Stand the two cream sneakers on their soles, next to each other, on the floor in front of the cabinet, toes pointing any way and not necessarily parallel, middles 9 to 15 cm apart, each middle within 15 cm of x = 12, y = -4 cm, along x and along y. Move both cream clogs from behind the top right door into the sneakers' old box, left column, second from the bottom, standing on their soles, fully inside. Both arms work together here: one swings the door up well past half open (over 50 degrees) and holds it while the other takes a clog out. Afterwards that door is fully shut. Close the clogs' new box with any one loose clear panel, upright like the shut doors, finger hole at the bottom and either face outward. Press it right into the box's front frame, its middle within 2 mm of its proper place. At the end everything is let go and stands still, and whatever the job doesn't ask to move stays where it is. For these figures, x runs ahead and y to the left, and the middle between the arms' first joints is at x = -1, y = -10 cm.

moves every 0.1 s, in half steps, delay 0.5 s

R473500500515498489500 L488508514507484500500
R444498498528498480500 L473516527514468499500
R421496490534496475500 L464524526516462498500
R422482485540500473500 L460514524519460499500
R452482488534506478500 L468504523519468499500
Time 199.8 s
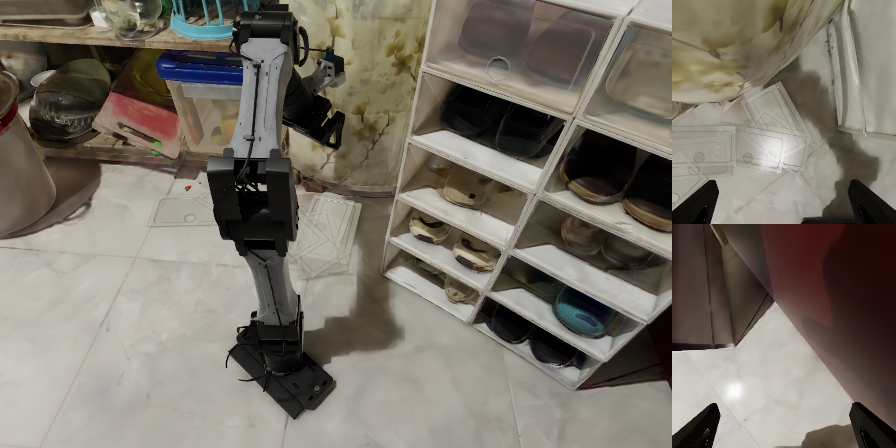C548 R629621294532588535574500433095 L492623414533589532576496435095

R454492498532508482500 L469506522517468500500
R451498508532508482500 L468510521514468499500
R453498510528506484500 L470510517513470501500
R455494516529508486500 L469508515514470499500
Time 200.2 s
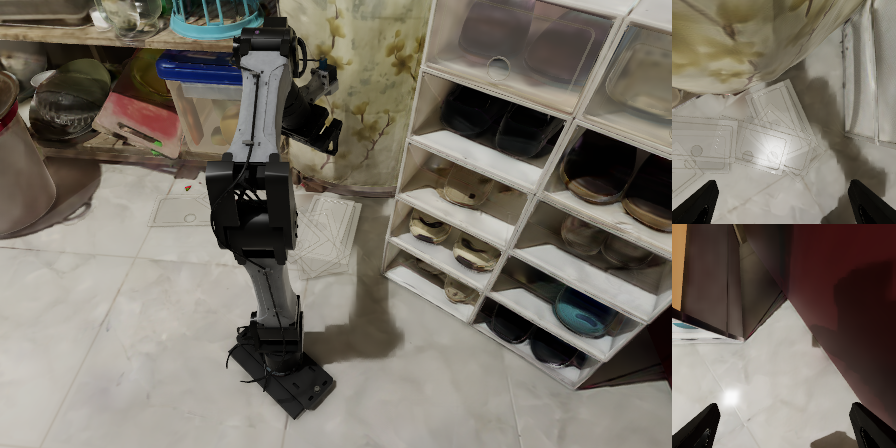C548 R618624293534583544579500439095 L489628415528589536583496444095

R457490526532510489500 L469508515514470499500
R449496532532506489500 L468510513514470499500
R446498541530506491500 L469508515514470499500
R449500549530508491500 L469508515514472499500
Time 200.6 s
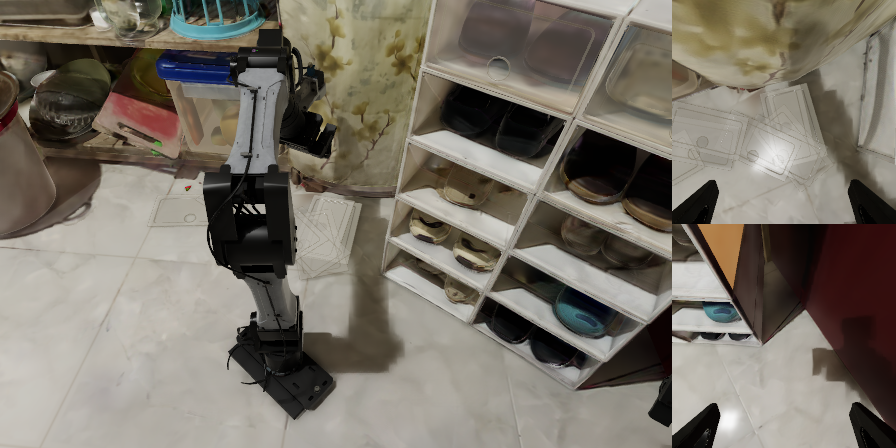C548 R605625292537573557583501445095 L485632417523587543590498457095

R448500555529506492500 L469508515514472499500
R464496543524508492500 L473500514514476499500
R463496544523506494500 L473500514514476499500
R459492549525506494500 L473502514516474501500
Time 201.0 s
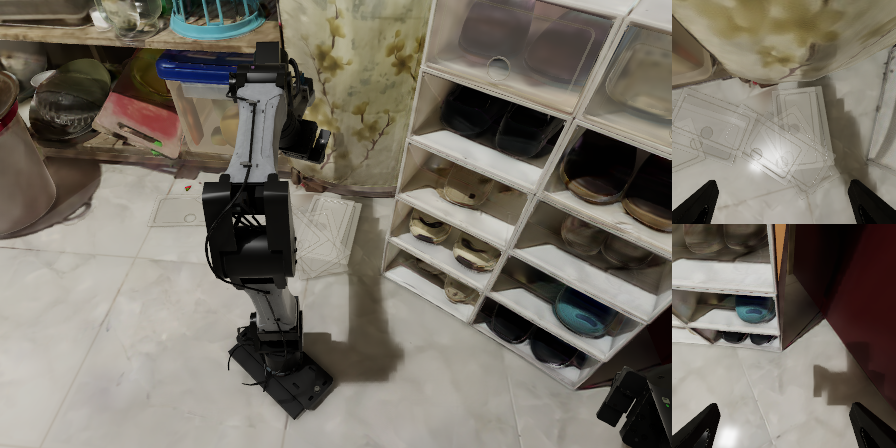C548 R594627296537565567586503449095 L481636417517586548595499468095

R448502557524504492500 L469508512514472502500
R461502545520506493500 L474502512513478501500
R461500545521506492500 L473500514513476501500
R457498546524506492500 L471502514516474501500
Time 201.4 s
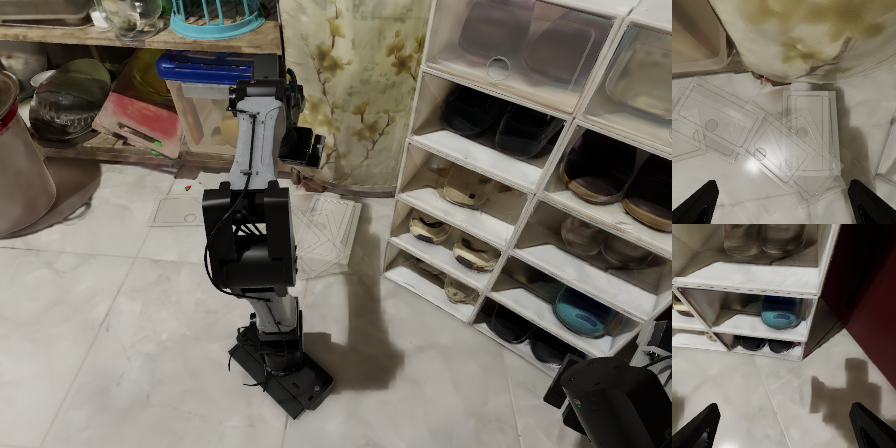C548 R584630303538558572587503451095 L478639418511585552598500479095

R445504554525504490500 L468508513516472501500
R462504540519504492500 L474502512513478501500
R462500543519506492500 L470498517516476501500
R460496546522506489500 L468500518516472501500
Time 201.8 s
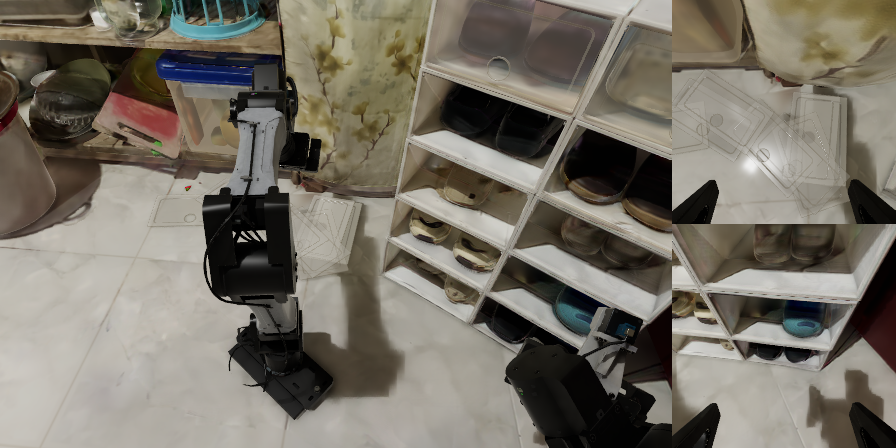C548 R576633311539551576588504453095 L475642418506584554599500489095

R444500555523504488500 L466510517516470501500
R436500561523502488495 L464512521517466503500
R434490562527502490495 L462510525520464503500
R435482564529504492500 L461508528520462503500
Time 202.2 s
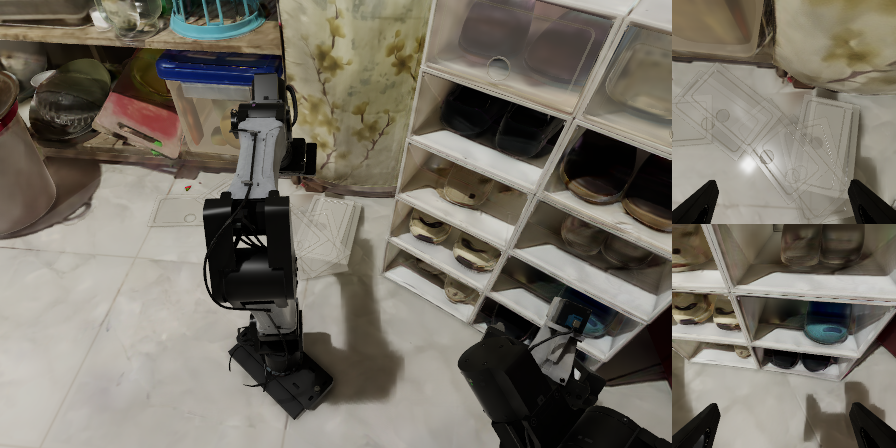C548 R567636318540545580588504453095 L473646419500582557600500499095

R434480565529504492500 L463510534520462503500
R432482564529504492500 L465516540520462503500
R434484562527504490500 L466524542518462504500
R435486560527504490500 L469532542518460504500
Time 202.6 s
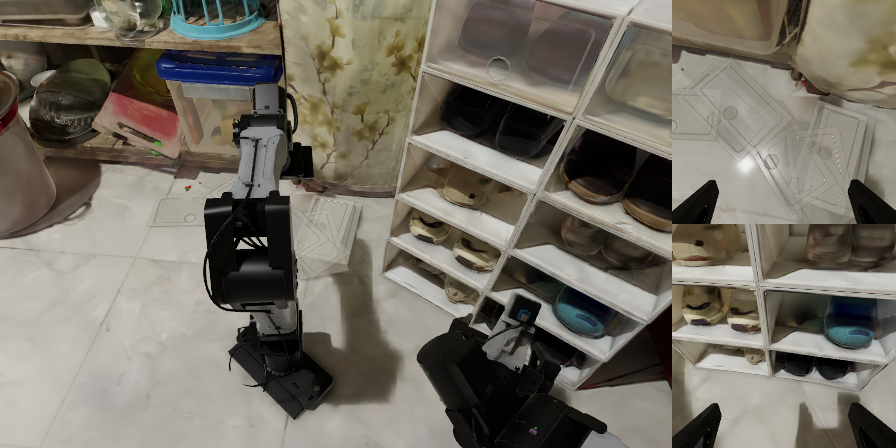C548 R559642326542538582589501454092 L469650420493581558599500512095

R433486561527504490500 L468532545518458504500
R433484558526504491500 L468530548518458504500
R435494554521504492500 L468530548518458504500
R439506552517502493500 L470532544518460504500
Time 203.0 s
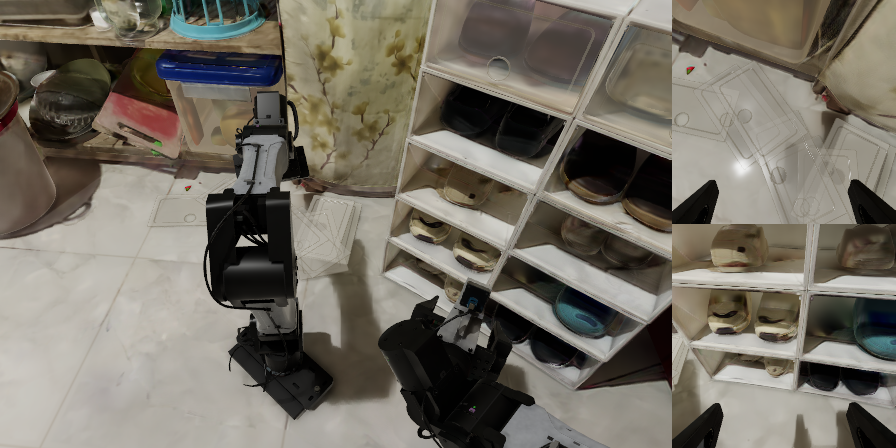C548 R548645336543528586589501455090 L464654423482578560596500529095

R439518549514502492500 L472534543516460505500
R456512534510502493500 L476522532514468505500
R473500517509504496500 L474528536515466507500
R488484504507504500500 L474526539515464507500
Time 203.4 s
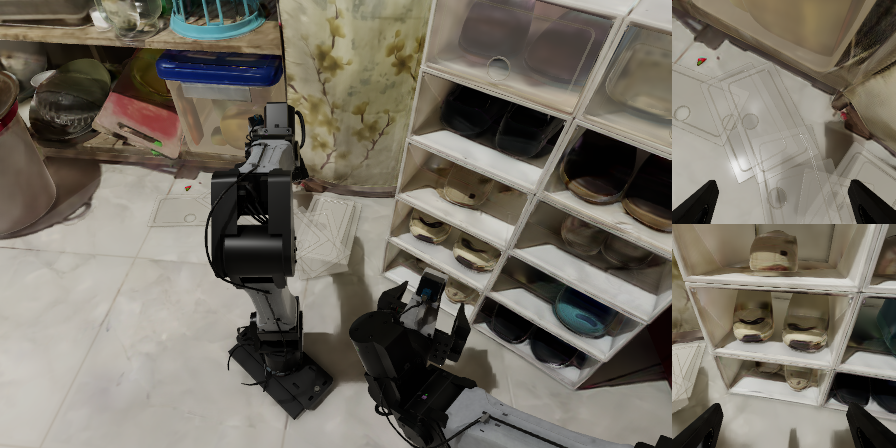C548 R538648345543518588590499456090 L461662429471576558589500545095

R494476502508504501500 L473530542515462507500
R496482501506504501500 L478524538512468506500
R496486501 L483508537514476505500
R494490499 L486502535512482506500
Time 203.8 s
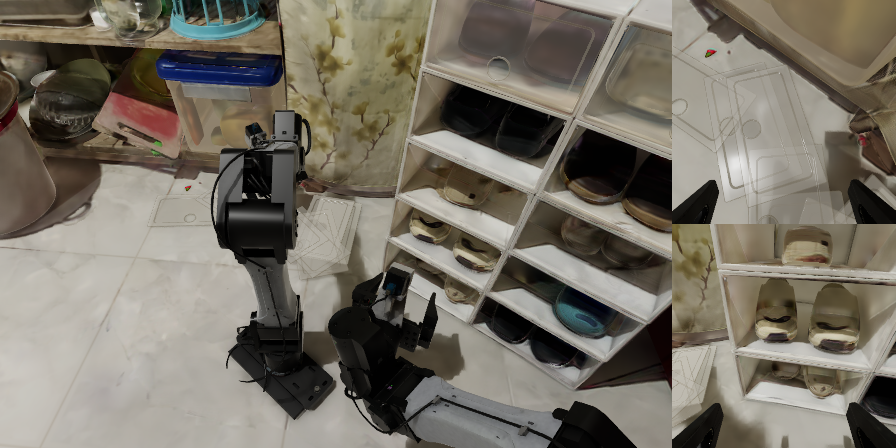C548 R530654352543513589590497457090 L458669433461574555581500558095

R494492499 L489502530509486506500
R496498498 L490502524507488507500
R499504498 L492502520506488505500
R500506500 L492502520506490505500
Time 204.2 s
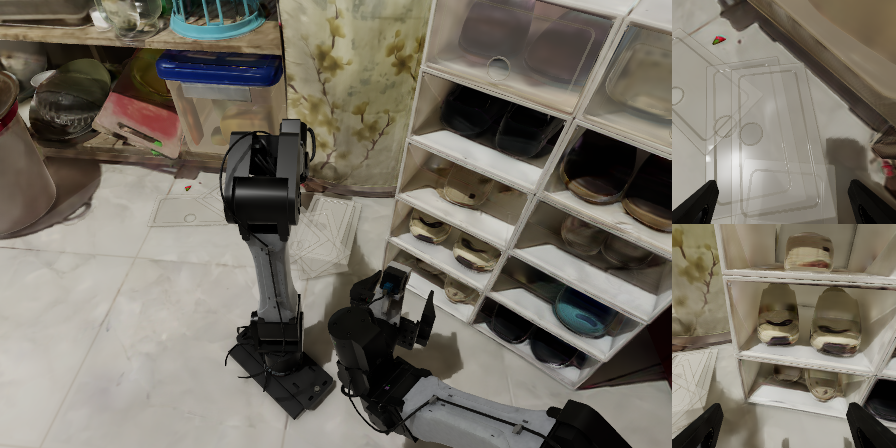C548 R529652353544511589590498456090 L455678437452573548572501569095

R501504502 L492502520506490505500
L494502519504492505500
L495498516504492505500
L495492514505494506500
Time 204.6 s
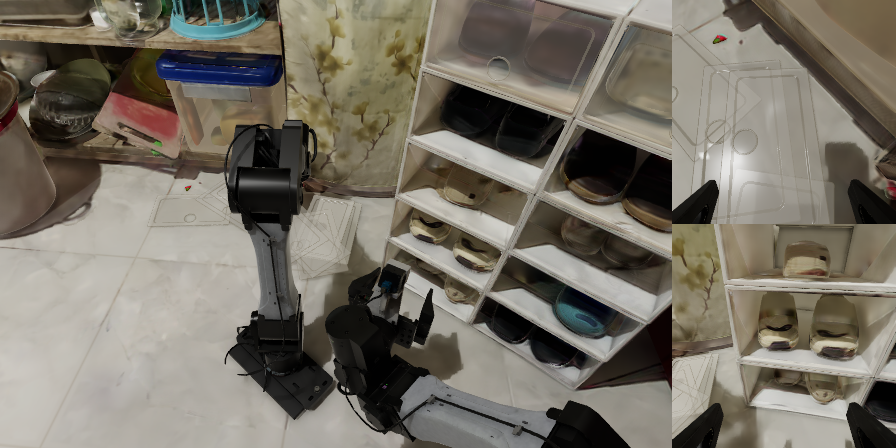C548 R529651353545509589589499455090 L454680440449572547568501573095

L496492508504496505500
L495492506504496505500
L495492506504496505500
L495494506504496505500
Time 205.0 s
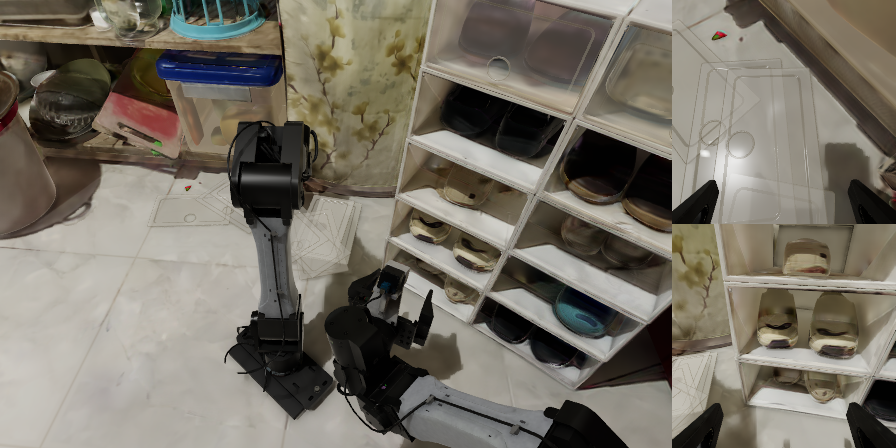C548 R529651352545509589589498455090 L454682441448572545566501575095

L496494505
L499494506
L498496504
L500498503
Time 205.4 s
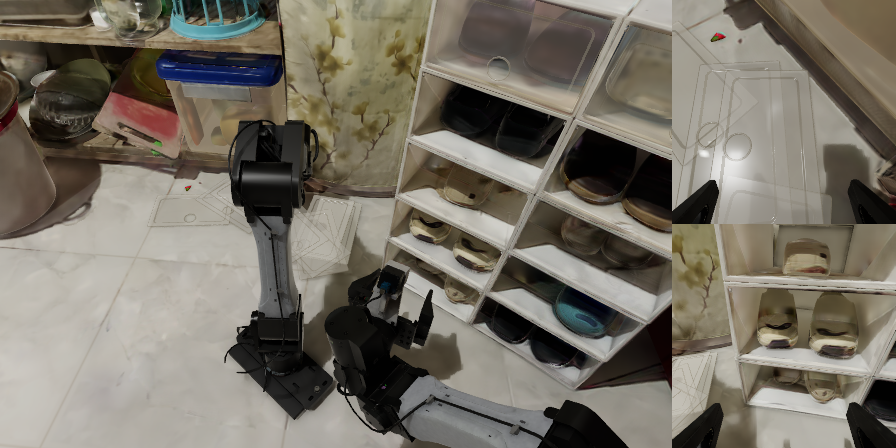C548 R529651352545509589589498455090 L454682442447572545566501576095

hold
hold
hold
L489514515502502499500
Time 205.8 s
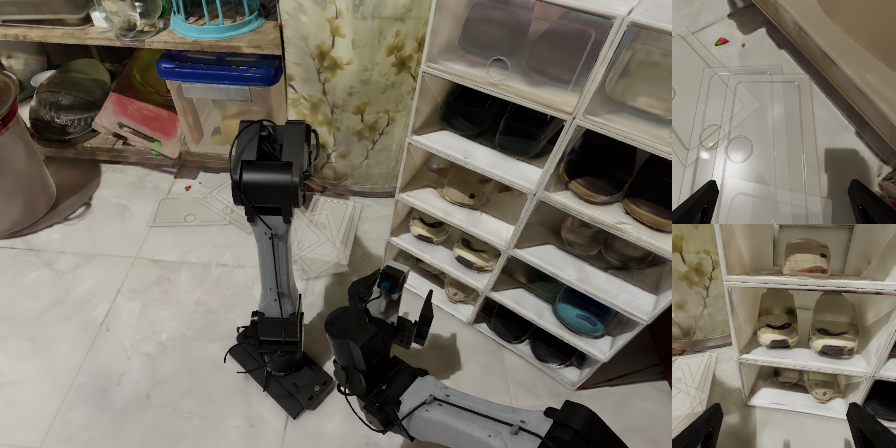C548 R529651352545509589589498455090 L454681442445570545564501576095

L476528532504504499500
L466542535
L462544530502502499500
L474528522
L487520517
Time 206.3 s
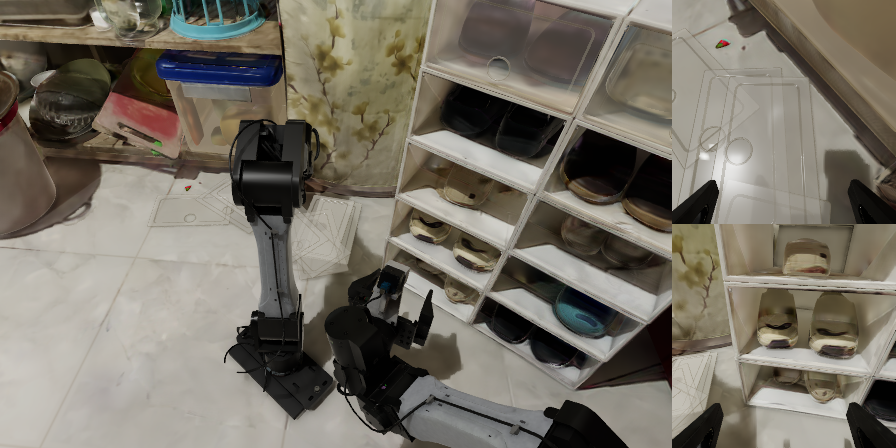C548 R529651352545509589589498455090 L453681443445570546564501577095

L494518512
L495524506500504497500
L494532499495502496500
L496530495495502496500
